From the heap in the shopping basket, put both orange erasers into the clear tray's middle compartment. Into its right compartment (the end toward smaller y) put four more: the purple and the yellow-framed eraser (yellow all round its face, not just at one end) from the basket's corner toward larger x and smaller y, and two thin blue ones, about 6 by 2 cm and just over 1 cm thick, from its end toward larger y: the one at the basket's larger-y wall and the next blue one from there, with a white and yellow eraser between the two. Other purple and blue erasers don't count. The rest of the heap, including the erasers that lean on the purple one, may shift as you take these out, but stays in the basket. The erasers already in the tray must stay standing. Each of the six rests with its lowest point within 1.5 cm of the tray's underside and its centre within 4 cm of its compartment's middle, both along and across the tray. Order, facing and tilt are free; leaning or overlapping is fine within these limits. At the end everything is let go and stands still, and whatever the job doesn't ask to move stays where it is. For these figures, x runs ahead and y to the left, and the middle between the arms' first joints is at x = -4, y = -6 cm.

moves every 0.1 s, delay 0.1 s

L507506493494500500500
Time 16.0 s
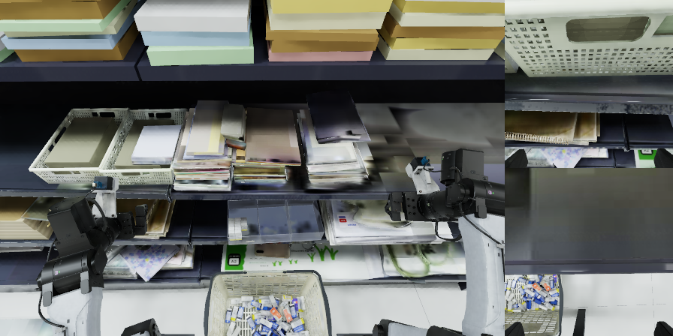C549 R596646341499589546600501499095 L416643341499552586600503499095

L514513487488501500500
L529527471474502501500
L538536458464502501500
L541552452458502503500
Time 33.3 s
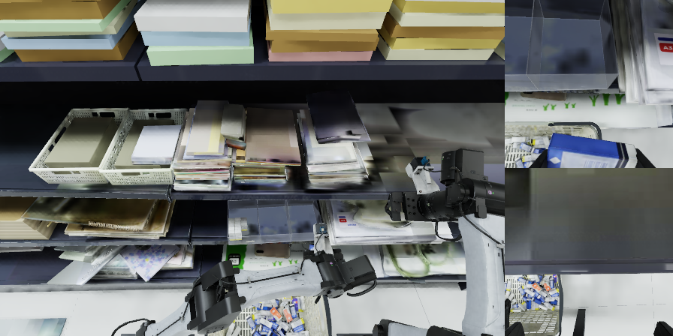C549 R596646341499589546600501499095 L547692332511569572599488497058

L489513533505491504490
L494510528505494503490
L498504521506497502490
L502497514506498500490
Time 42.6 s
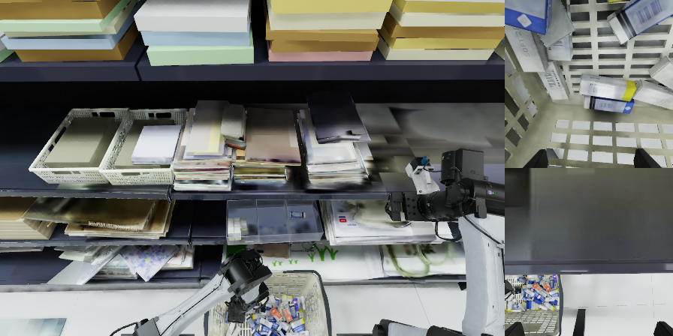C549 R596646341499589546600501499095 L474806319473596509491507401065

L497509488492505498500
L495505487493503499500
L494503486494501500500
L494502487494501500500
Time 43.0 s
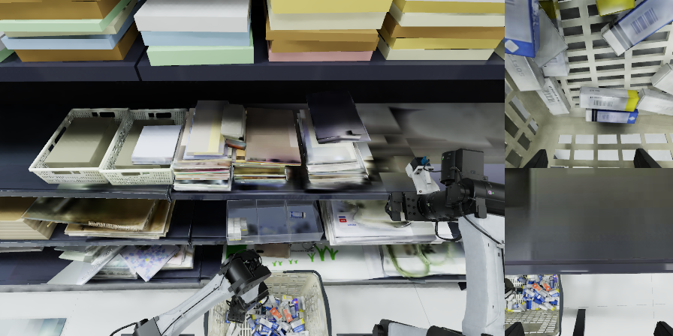C549 R596646341499589546600501499095 L474808320476597508485505401065

L494502487494500500500
L494502487494500500500
L494502487494499500500
L494502486494499500500
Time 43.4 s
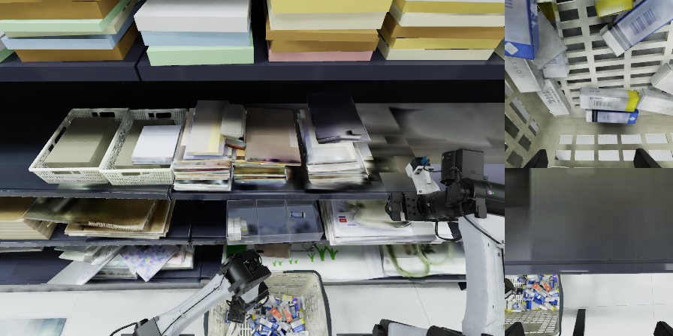C549 R596646341499589546600501499095 L475808320476597508484504401065

L493502486494499500500
L493502486494499500500
L493502487494499500500
L493502487495499500500
L493502487495499500500
L488507482493499501500
L483513478490498501500
L477521474488498502500
L475525472487497501500
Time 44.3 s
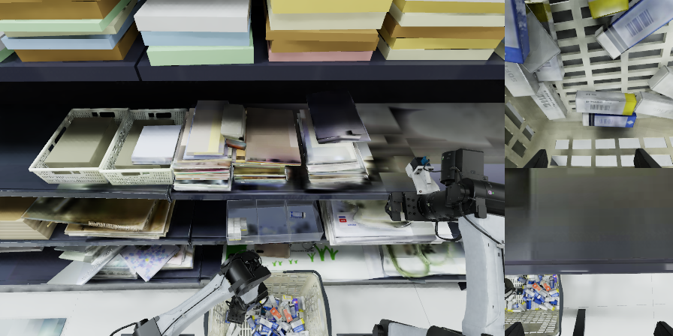C549 R596646341499589546600501499095 L474810319476597507484503401065

L480521476489497501500
L487515480491498500500
L494507485494499499500
L496503487494499499500
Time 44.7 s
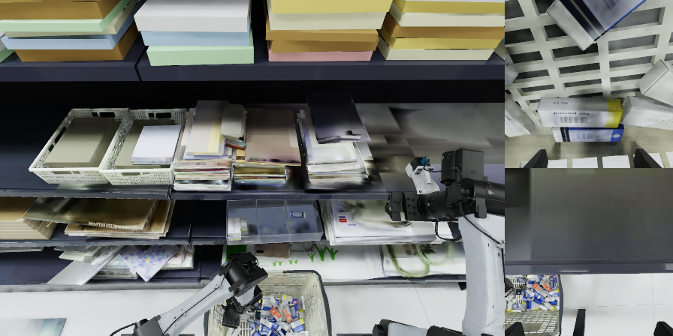C549 R596646341499589546600501499095 L469817315474597501486497401065

L495501487494499500500
L494500486494499500500
L493500486494499500500
L491500485494499501500
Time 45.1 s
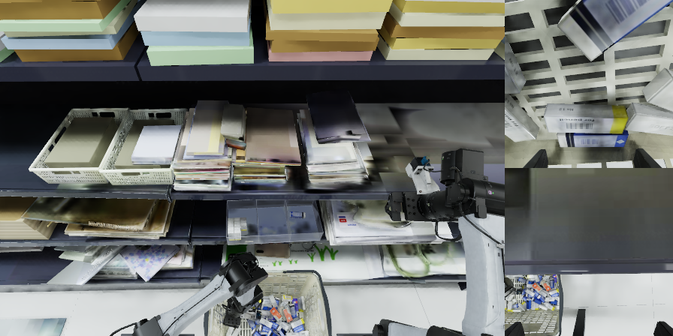C549 R596646341499589546600501499095 L470817316475597501486498401065

L491500485494499501500
L491500484494499501500
L491500485494499501500
L491500485494499501500
L491500485494499501500
L491500485494499501500
L491500485494499501500
L493500486494499501500
L493500489495499501500
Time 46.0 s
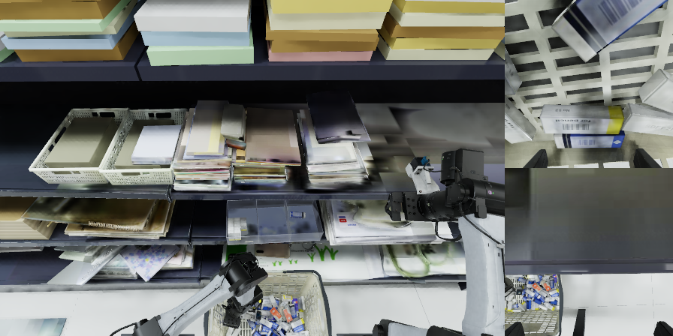C549 R596646341499589546600501499095 L469818315476597500486496401065

L495500492497499501500
L496500494
L497500496
L496500496
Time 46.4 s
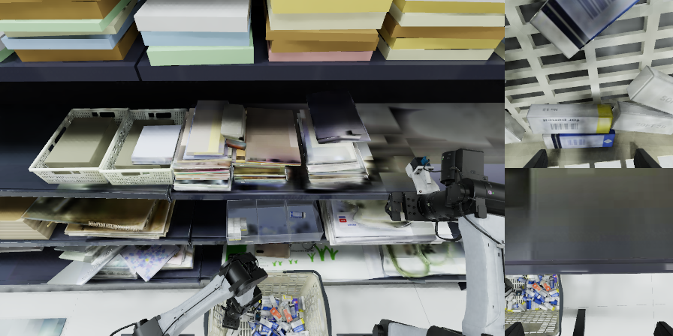C549 R596646341499589546600501499095 L469818313476597497487494401065

L496500496
L496500496
L497500496
L497499496
L496499496
L496499496
L497500497
L498500497
L498500497
L496499496
L497501501499498500500
L498503506499497499500
L497508506499497499500
L497513504
L497513500
L496512497
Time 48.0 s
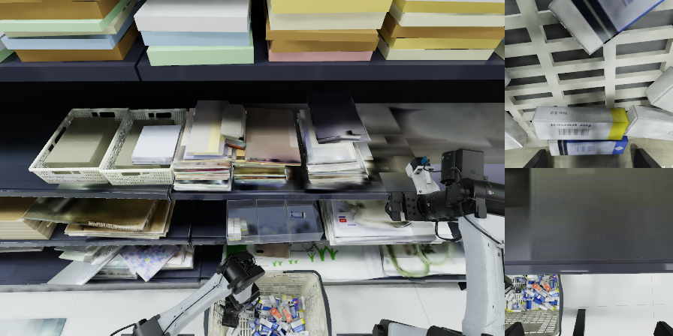C549 R596646341499589546600501499095 L468820315477597496490494401065

L497507498
L500503499
hold
hold
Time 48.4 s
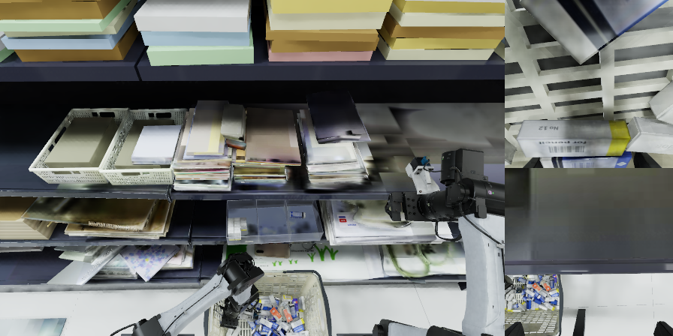C549 R596646341499589546600501499095 L467823315476597496489493401065

L500500500500499500482
L500501500500499501482
L500501500500499500490
L500501500499500500492
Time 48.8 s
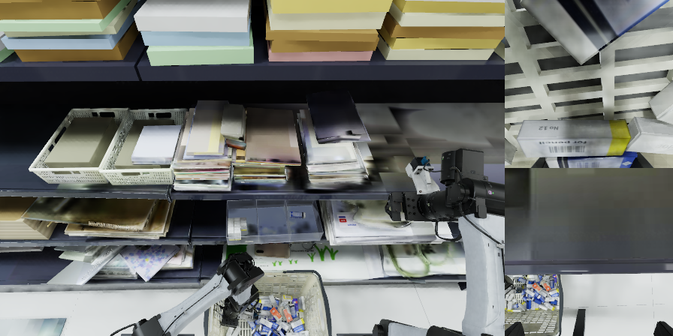C549 R596646341499589546600501499095 L467823315476597496489493401056

L504498503500500499492
L508496506501499499492
L509487505
L511477503
L515465502501499500490
L518457503
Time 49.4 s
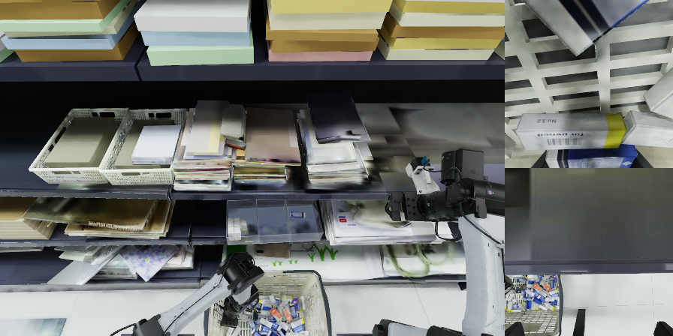C549 R596646341499589546600501499095 L466820314476597495490492401056

L526452504
L529449503
L528456503
L524463502
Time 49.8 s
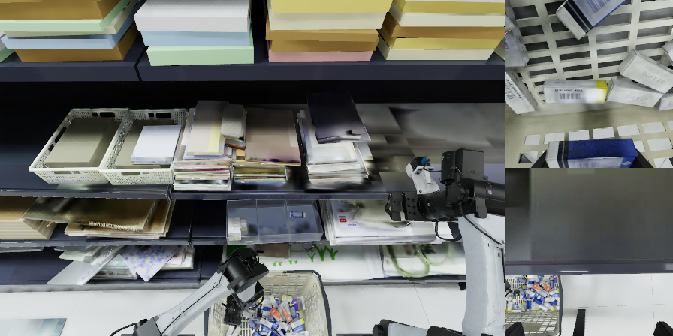C549 R596646341499589546600501499095 L471807314476597496489493401056

L517480503501499499490
L514491505501499498490
L511495505
L511496505
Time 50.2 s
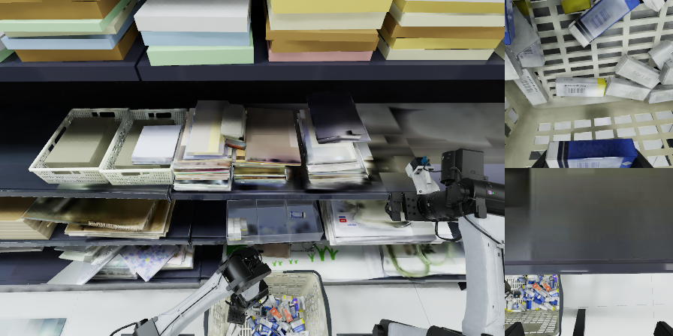C549 R596646341499589546600501499095 L475803314476597497489494401056

L509495504
L507495503
L507495502
L507495502
L507495502
L507495502
L507495502
L507495503
L507495503
L506495503
L506495503
L512486505504496498490
L517478506506492497490
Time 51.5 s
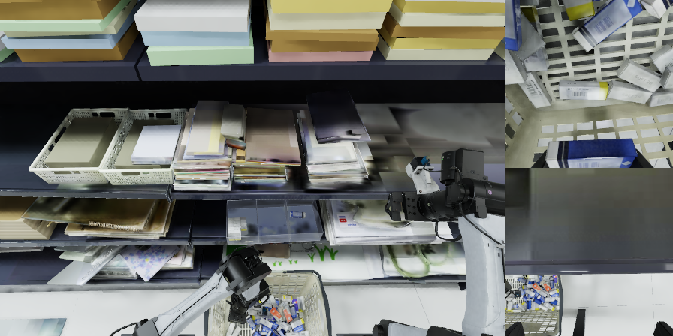C549 R596646341499589546600501499095 L476803315477597497490494401056

L529457510513482494490
L543440517519475491490
L551427521523468488490
L554423524526464487490
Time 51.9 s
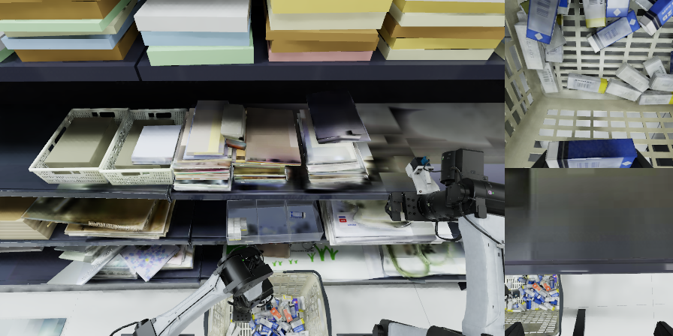C549 R596646341499589546600501499095 L482791315482598502505503400056

L548423522525462487490
L541424519524461488490
L536424518523461488490
L535423520523461487490
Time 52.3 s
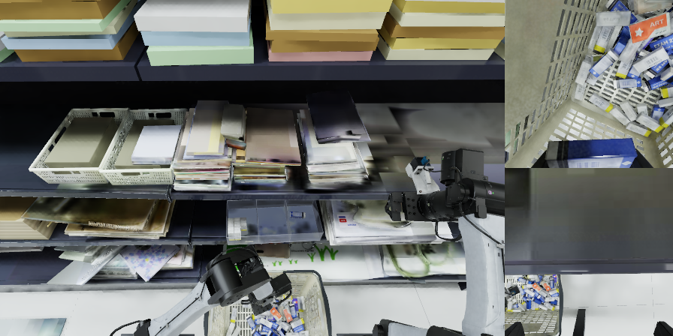C549 R596646341499589546600501499095 L499769320493598520539522410056

L539421522523462485490
L542418525524464483490
L542414525524465481490
L540412524524466480490
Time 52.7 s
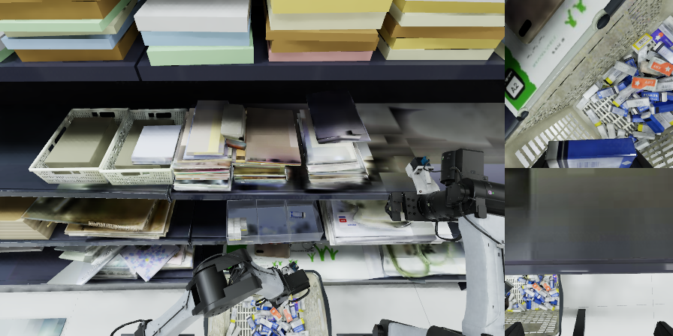C549 R596646341499589546600501499095 L512748324497593536569528434056

L539409522524467478490
L539406520524468477490
L538403516525469474490
L537400513526469472490
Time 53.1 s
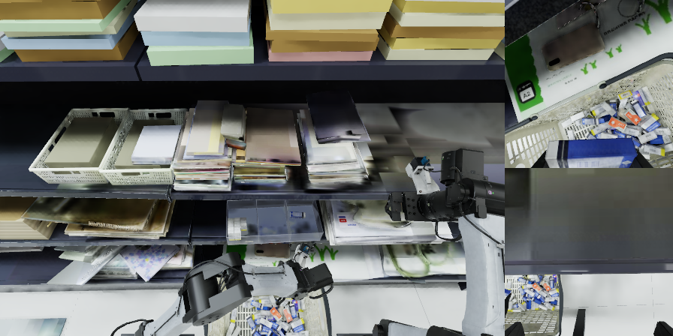C549 R596646341499589546600501499095 L527725328503585553590521462056

L533401514527471471490
L531403517527473471490
L519425529522478477490
L509447538517483484490
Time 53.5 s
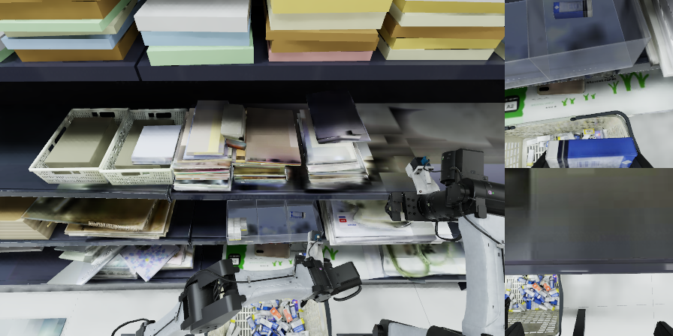C549 R596646341499589546600501499095 L541700331509570570599499488056

L501478536511489494490
L497496535508493500490
L498504527506495502490
L500502519506498502490
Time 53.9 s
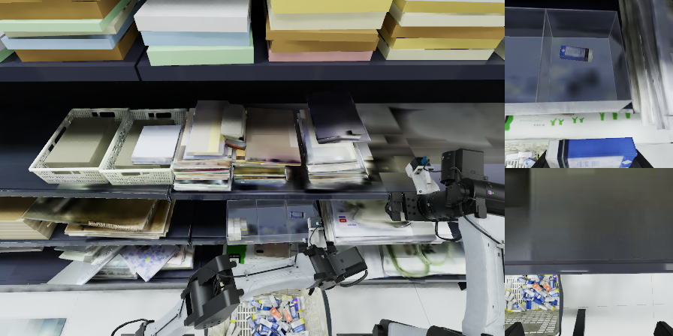C549 R596646341499589546600501499095 L543693339508565576600491498056

L503494513506499500490
L505488510506499498490
L505488510506498497490
L504488510506498497490
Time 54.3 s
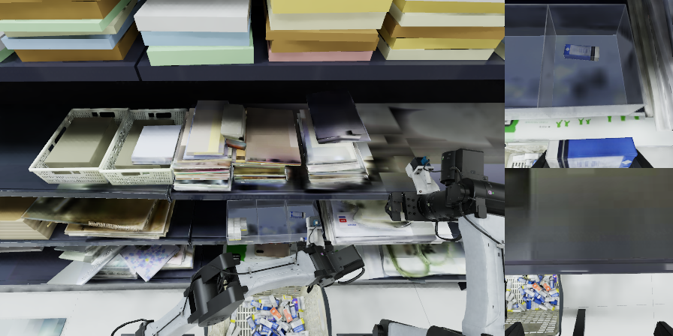C549 R596646341499589546600501499095 L542697341505565576600495498056

L504488510506498497490
L504489509506498498490
L504489509506498498490
L504489509506498497490
L503489509506498498490
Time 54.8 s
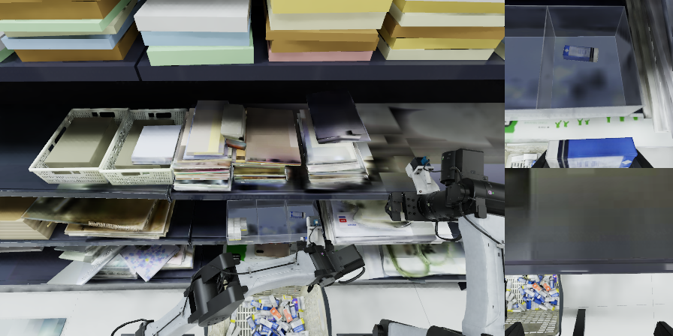C549 R596646341499589546600501499095 L542696342505565576600495498056

L503489509506498498490
L503490509506498498490
L503489509506498498490
L503489509506498498490
L503489509506498498490
L503489509506498498490
L503489509506498498490
L503491508505498498490
L502494506504499498490
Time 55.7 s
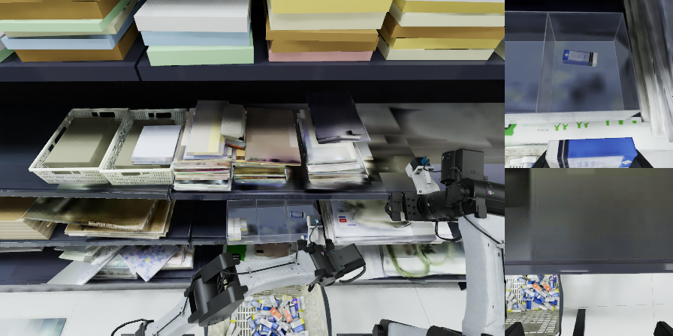C549 R596646341499589546600501499095 L543695343505563577600494499056

L501497503
L500499502
hold
hold
